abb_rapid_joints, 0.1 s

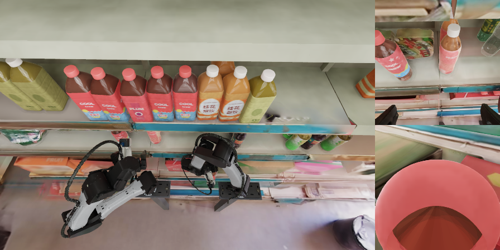R joints 65 120 38 -25 34 -117, 158 -107 238, 39 -47 -79, -2 86 -51, 63. L joints -53 9 53 -91 -41 -35, 106 270 560, 84 -3 -54, -2 -100 2, 93. Camera -185 31 1297, 51 1 -86, 2 -100 0
T_ROB_R: MoveAbsJ [65.2,120.5,37.7,-25.3,33.6,-116.5], vmax, fine, tool0;
T_ROB_R: g_MoveTo 63.2;
T_ROB_L: MoveAbsJ [-53.3,8.6,53.2,-90.7,-40.7,-35.2], vmax, fine, tool0;
T_ROB_L: g_MoveTo 93.2;

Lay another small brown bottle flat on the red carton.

T_ROB_R: MoveAbsJ [65.2,120.4,37.9,-25.2,34.0,-116.3], vmax, fine, tool0;
T_ROB_R: g_MoveTo 23.1;
